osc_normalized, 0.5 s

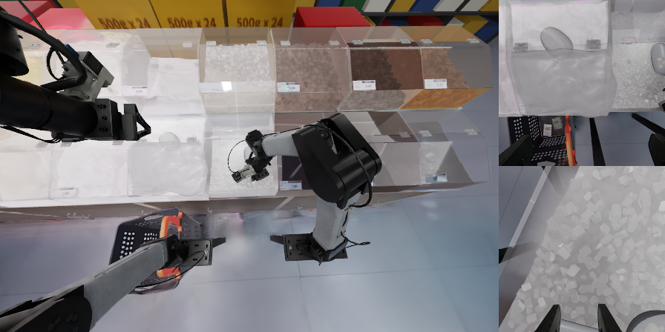R 290 -26 -45, -10 27 -96, 89 46 4, 32. L 277 270 315, 48 -1 -88, -1 -100 0, 92. Camera 52 -1 570, 43 -3 -90, -4 -100 1

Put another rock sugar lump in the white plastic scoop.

[0.002, 0.013, -0.030, -0.003, -0.002, 0.070, 0.28, 0.000, 0.000, 0.000, 0.000, 0.000, 0.000, -1.00]
